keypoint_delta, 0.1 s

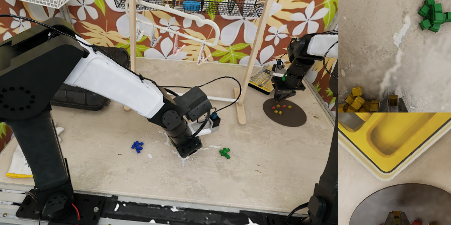R 446 512 600, -1 99 13, 100 0 5, 7. L 84 518 358, 38 91 17, 41 0 -91, 13. Camera 539, 2 71 71, 100 -3 0

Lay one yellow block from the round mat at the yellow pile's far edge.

R500463499504501500494501499 L501461501505498499501497507
